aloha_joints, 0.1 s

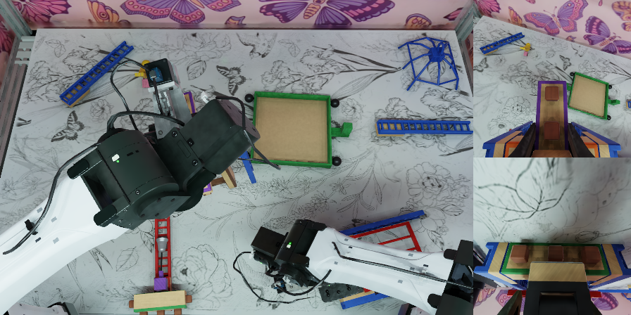R joints 60 91 47 -70 21 -39, 123 -204 55, 11 -51 -86, 97 24 -2, 54. L joints -55 90 101 -71 -40 -60, 289 76 328, 74 5 -67, 20 -97 15, 31. Camera 3 2 866, 40 0 -92, 0 -100 0
[-0.965, 1.567, 1.767, -1.243, -0.698, -1.046, 0.34, 1.053, 1.595, 0.816, -1.223, 0.359, -0.681, 0.59]

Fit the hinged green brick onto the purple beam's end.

[-0.965, 1.567, 1.767, -1.243, -0.698, -1.046, 0.00, 1.043, 1.586, 0.791, -1.171, 0.368, -0.695, 0.60]
